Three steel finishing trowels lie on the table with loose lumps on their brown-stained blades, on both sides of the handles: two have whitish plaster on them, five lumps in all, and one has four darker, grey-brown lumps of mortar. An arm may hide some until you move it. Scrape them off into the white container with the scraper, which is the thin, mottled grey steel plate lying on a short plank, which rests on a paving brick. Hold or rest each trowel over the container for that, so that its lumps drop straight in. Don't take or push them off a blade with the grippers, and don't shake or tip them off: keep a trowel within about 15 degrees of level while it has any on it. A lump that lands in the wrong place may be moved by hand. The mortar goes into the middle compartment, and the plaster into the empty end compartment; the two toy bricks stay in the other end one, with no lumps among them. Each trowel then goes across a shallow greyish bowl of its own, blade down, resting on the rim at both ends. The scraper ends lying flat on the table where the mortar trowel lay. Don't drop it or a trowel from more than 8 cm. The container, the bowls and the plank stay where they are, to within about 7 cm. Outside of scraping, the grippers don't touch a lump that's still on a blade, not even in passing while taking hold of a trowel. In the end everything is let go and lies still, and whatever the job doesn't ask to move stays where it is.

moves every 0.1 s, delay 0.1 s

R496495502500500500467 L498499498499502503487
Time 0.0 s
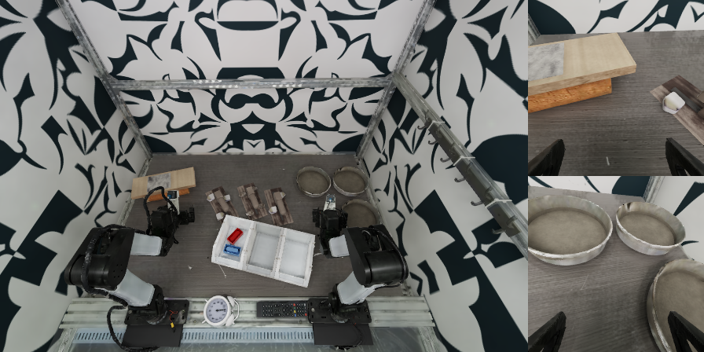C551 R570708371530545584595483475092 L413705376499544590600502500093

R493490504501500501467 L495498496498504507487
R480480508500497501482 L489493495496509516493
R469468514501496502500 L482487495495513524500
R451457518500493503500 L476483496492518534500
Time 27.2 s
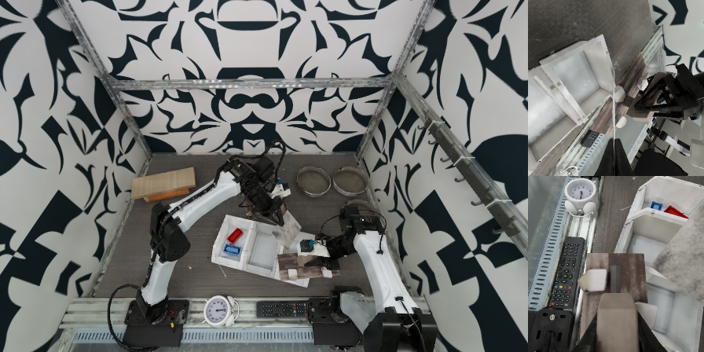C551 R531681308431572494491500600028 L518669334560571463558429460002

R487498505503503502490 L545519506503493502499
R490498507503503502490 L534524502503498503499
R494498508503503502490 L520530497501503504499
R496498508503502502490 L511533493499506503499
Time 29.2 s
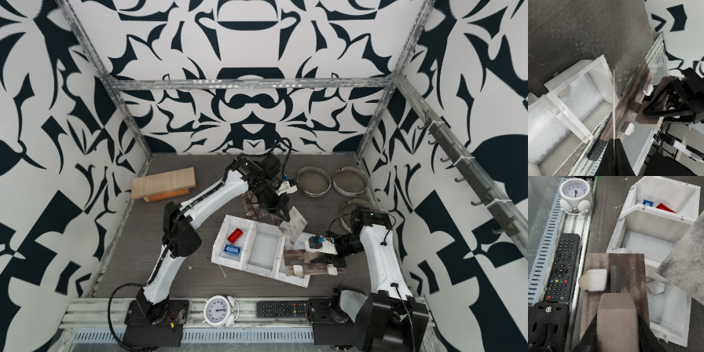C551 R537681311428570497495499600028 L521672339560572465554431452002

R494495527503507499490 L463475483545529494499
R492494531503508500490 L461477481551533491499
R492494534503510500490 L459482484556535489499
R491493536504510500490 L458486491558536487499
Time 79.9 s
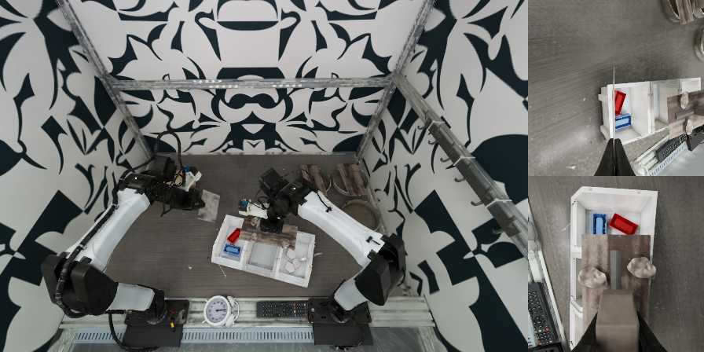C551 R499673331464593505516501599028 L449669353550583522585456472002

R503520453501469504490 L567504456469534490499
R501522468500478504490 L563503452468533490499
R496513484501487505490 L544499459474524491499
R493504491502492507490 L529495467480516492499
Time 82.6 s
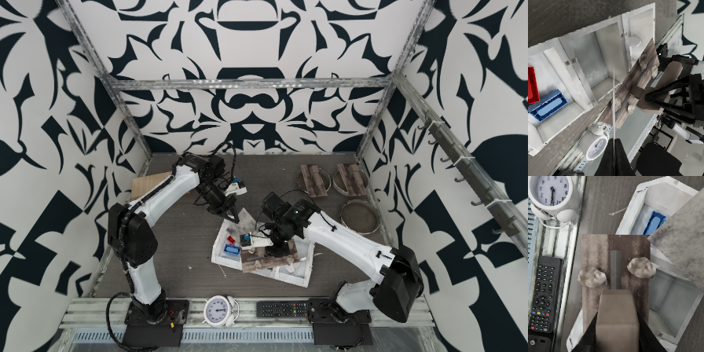C551 R499681315461592493483500598027 L480673338557573462563432463002

R470498505502503500490 L552498516503501503499
R469497506502504500490 L550500515502500503499
R470497507503504500490 L546502513502499503499
R476497508503504500490 L533500505503498502499
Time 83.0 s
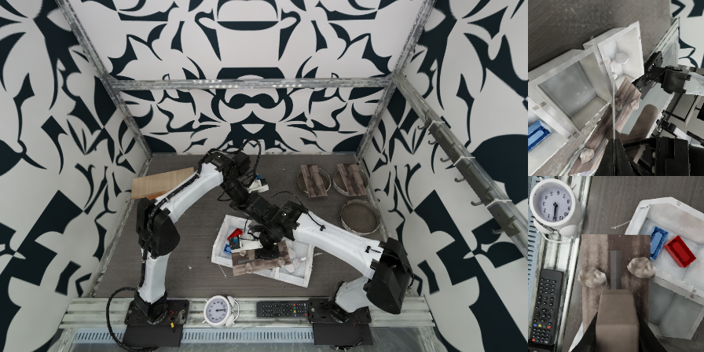C551 R491682313461592492481501598027 L498673341555574461561432459002

R481497509503504500490 L523496497505498500499
R487497510503504500490 L512501493506497499499
R491497510502504500490 L506508494506497498499
R497498510503502500490 L501507499507497498499
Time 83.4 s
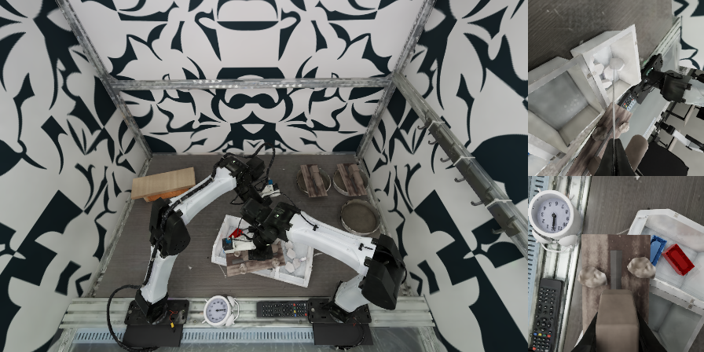C551 R487682313461592492483501599028 L506678338553574458562433460002

R503499511505501500490 L500504506509497497499
R509498508503500500490 L495504509509498498499
R514498505501499500490 L491506510509499498499
R518496506 L484503509508499501499
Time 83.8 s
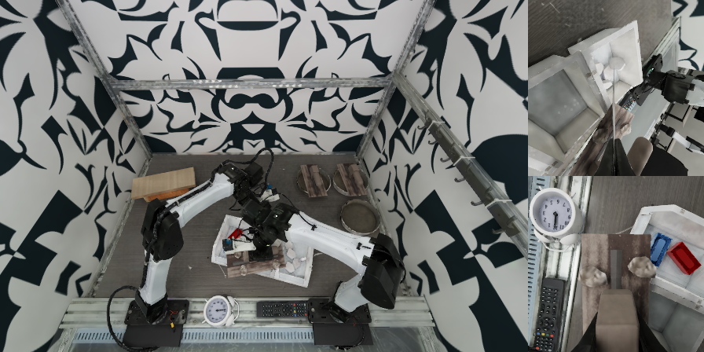C551 R488683312462592490483503598028 L506681336556572459560431461002

R521494508 L478501506506500503499
R520493508503500500490 L476502514506500504499
R518494506 L475505521505500505499
R516496504 L472504526505500506499
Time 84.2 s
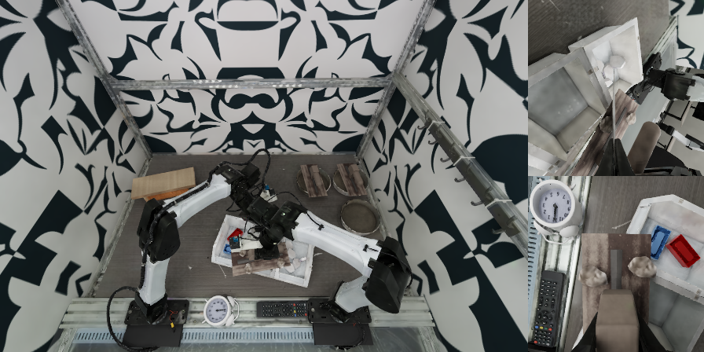C551 R492683314461592491483503598028 L503681336558570459559429461002

R516498503 L471503529506500506499
R517499502 L473501528506501506499
R518499502 L476497525505501505499
R522499502 L489491514504501505499
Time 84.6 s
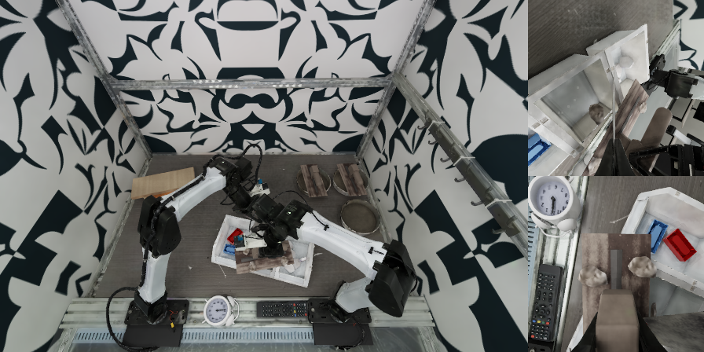C551 R496682315461592492483501598028 L497680343557572460560431461002

R525499502 L501487504503500505499
R531500503 L514484493504500502499
R536502502 L525483485506499500499
R534503501 L527493484505499499499
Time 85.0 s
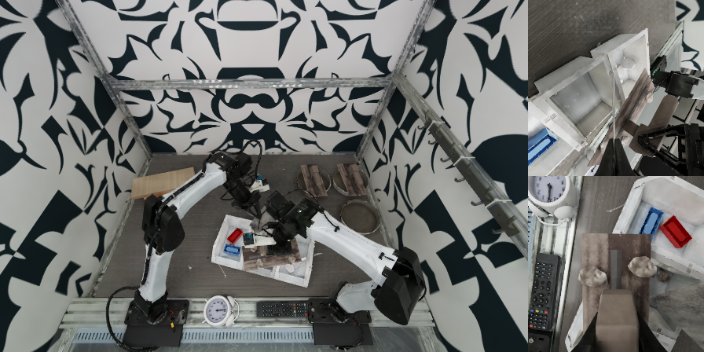C551 R503681317460592494484500599027 L498678343555574460562432460002

R530503499498498498490 L526498489506498498499
R520502496497497499490 L514500498507496498499
R512499499499497500490 L505503504507496499499
R511497501 L494502507507497499499
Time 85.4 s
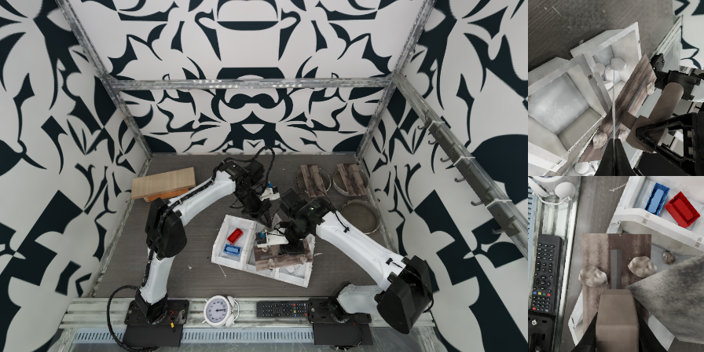C551 R512683317462592492485502599027 L506680337555573459561432459002

R513496503 L488503509508498500499
R516496503 L483502508508498501499
R518495503 L480501507508499502499
R516495503 L476504513506499504499
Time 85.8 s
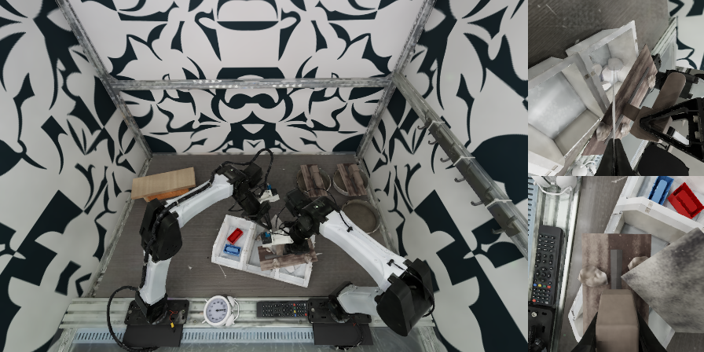C551 R516683318463592492484502599027 L505681336558571459558429460002

R514496501 L474508519505499507499
R511497499 L471507524504500507499
R510498497 L468505527504500508499
R510499496 L467503528505499508499
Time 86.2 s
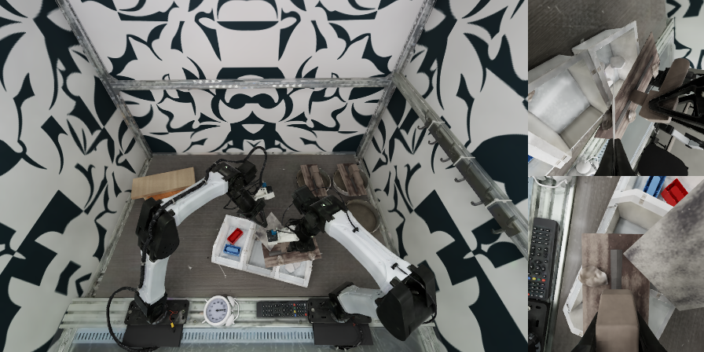C551 R519682320461592494483499599027 L501680338559570459557428461002

R510499494496500499490 L465500526505498508499
R504497498497501500490 L464484519510498506499
R498494503498502501490 L466470513514499504499
R492495511499504500490 L468465503525507500499
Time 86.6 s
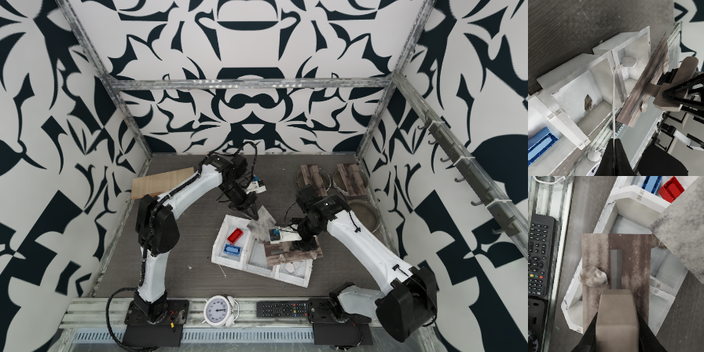C551 R521682321461592495483498599027 L493679345557573461562431461002

R489496517500506499490 L469458495535515496499
R483497524499509499490 L464459487545525493499
R479499527499510498490 L462466485552531493499
R477500529499511498490 L458476486556535492499
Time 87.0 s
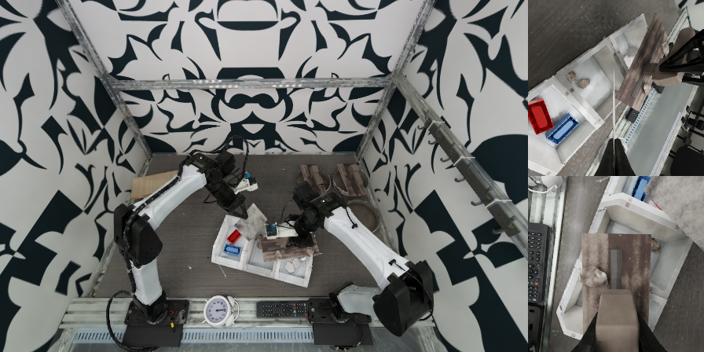C551 R517681324460591496487498599028 L483670340555579473552443436002

R477499530500512498490 L456481488558537492499
R477499530500513499490 L464484490559539494499
R478499530501513499490 L473486493559539496499
R478499530501512499490 L492490496559538503499
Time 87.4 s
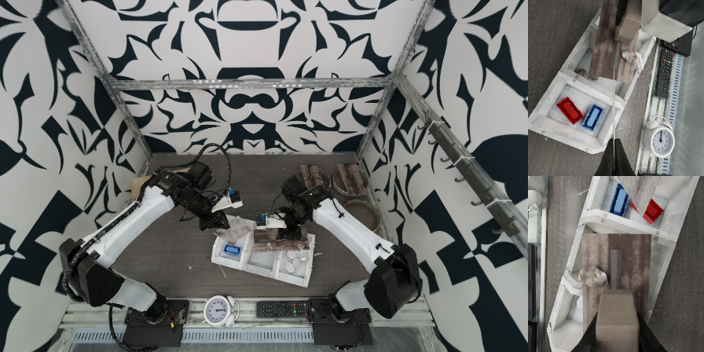C551 R510681331460591499496499600028 L470667329555583491518478404002

R478499529501512498490 L505494498558536509499
R478499530501512499490 L514498499558533514499
R479499529501512499490 L514501504559528515499
R481500525500511499490 L510502509558523513499
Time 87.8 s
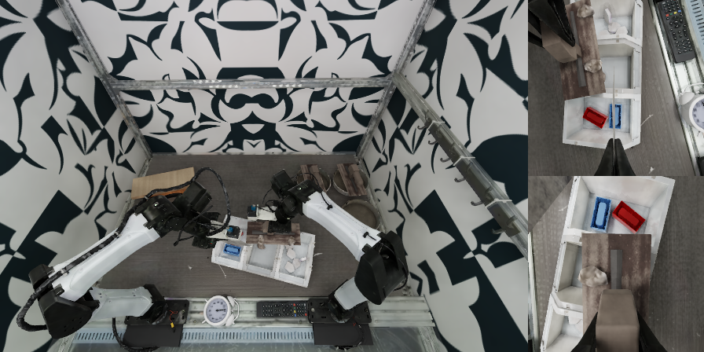C551 R503681337460592502505500600028 L471670320549587509475524406002

R481501521500509499490 L508499513557520510499
R485501515501506500490 L508491517546514505499
R488501511501504500490 L511484518536510501499
R493499510502503499490 L511477522525503497499
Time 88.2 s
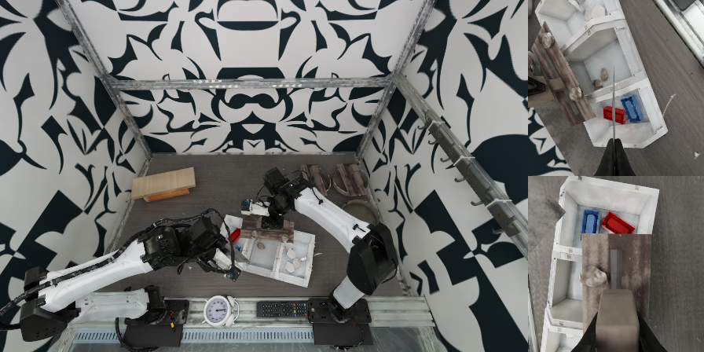C551 R498682341460591503511501599028 L472677314542585530444551435002

R495500510502503499490 L509478521518500495499
R496500510502502499490 L507479519513497493499
R497500510 L506480516510497493499
R497500510 L506481514509496493499
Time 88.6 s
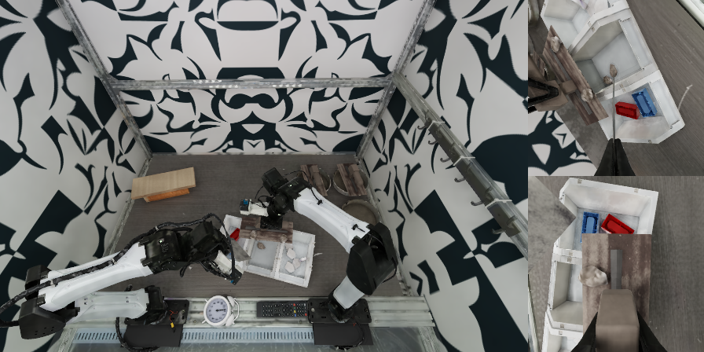C551 R498682341460591504511501599028 L473676316542583537439556444002

R497500510 L506481514508496493499
R497499509 L505482512507497493499
R498499506 L505485509505498494499
R500499503 L504489505503499495499
